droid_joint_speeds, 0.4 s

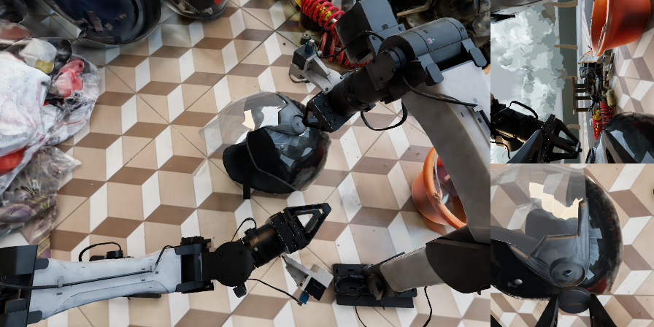R joints 24 101 110 -84 -15 -17, 319 -121 259, 13 35 -93, 69 -71 -17, 31. L joints -82 85 40 44 -23 91, 128 -121 259, 52 -86 -1, 2 2 -100, 60. Camera 57 0 731, 32 2 -95, 3 -100 -2

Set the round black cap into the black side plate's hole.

[-0.01, 0.01, 0.02, -0.02, -0.01, -0.93, 0.79, 0.31, -0.44, -0.47, 0.03, 0.48, 0.09, 0.36]
